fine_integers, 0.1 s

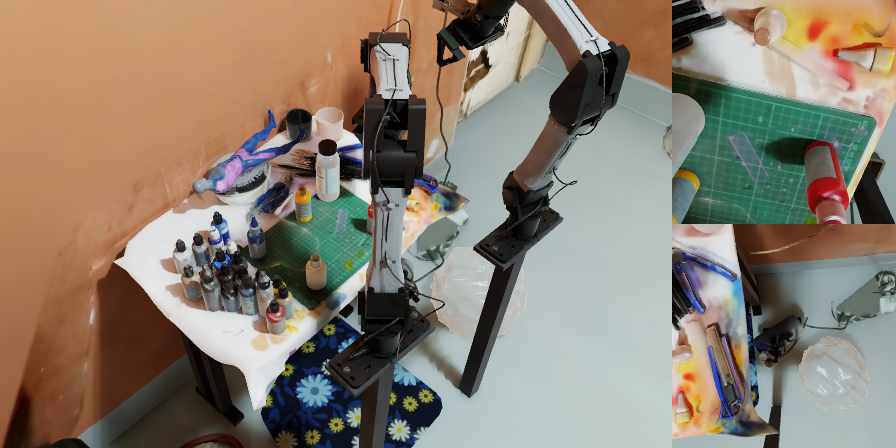R 269 -255 302, 44 0 -90, 0 -100 0, 92. L 264 -35 165, 2 0 -100, -95 -32 -2, 45. Camera -404 688 1018, 50 -45 -74, -67 -74 0
26882,-25526,30189,-30571,61,-7117,9213,26433,-3495,16517,-25411,18299,-269,4455

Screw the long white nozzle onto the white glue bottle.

26892,-25521,30217,-30567,55,-7140,9220,28172,-6464,16104,-29649,10771,-378,4538
